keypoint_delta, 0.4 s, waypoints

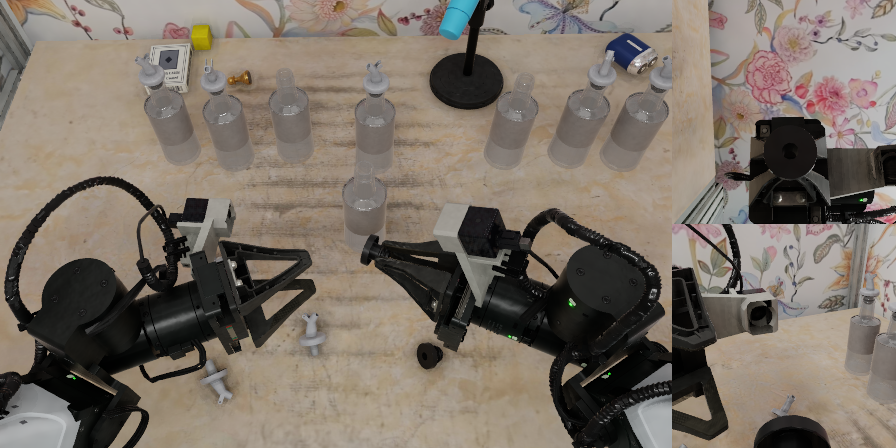R 29 510 275, -90 0 43, 43 -1 90, 12. L -55 513 259, 94 0 34, 1 -100 -2, 56. Camera 705, -4 85 52, 100 4 0

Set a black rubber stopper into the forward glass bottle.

R500500500505501511495501489 L529496513499499504499499507
